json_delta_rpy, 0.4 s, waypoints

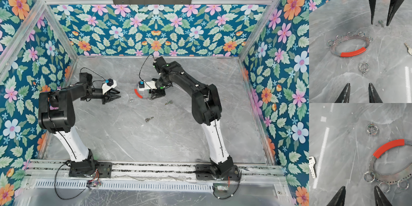R 388 21 72, -9 49 -87, 98 17 0, 40. L 388 207 76, 26 -84 -48, -95 -31 1, 26. Camera -117 -24 879, 49 3 -87, 2 -100 -2

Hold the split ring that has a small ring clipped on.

{"right": {"position": {"x": 6.4, "y": 90.3, "z": -11.7}, "rotation": {"roll": 10.1, "pitch": 3.2, "yaw": -7.5}, "grip": 0.45}, "left": {"position": {"x": 0.3, "y": 0.0, "z": 0.0}, "rotation": {"roll": 0.0, "pitch": 0.1, "yaw": 0.0}, "grip": 0.29}}
